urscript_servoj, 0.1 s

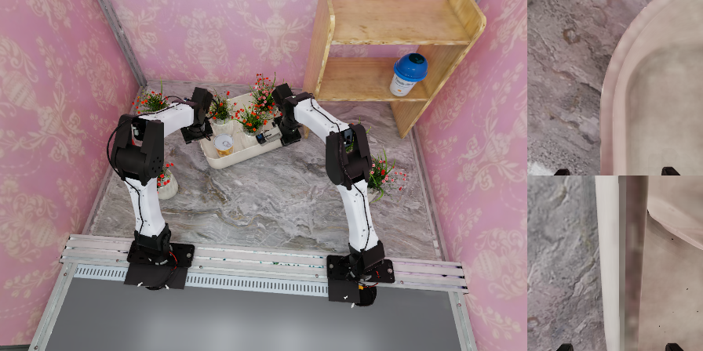R joints 30 133 114 -56 0 -89, 445 -52 53, 21 11 -97, 85 47 24, 53. L joints -11 113 79 -38 -17 -37, 434 271 48, 34 22 -91, 49 -87 -4, 53. Camera -193 -15 902, 49 2 -87, 7 -100 1
servoj([0.5228, 2.3151, 1.9917, -0.9823, 0.0048, -1.5496]) # right
rq_move(110) # right
servoj([-0.1874, 1.9715, 1.3791, -0.6602, -0.2944, -0.6464]) # left
rq_move(108) # left

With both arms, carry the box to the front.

servoj([0.5241, 2.3258, 1.9863, -0.9996, 0.0122, -1.5500]) # right
rq_move(111) # right
servoj([-0.1798, 1.9708, 1.3663, -0.6393, -0.2714, -0.6294]) # left
rq_move(110) # left
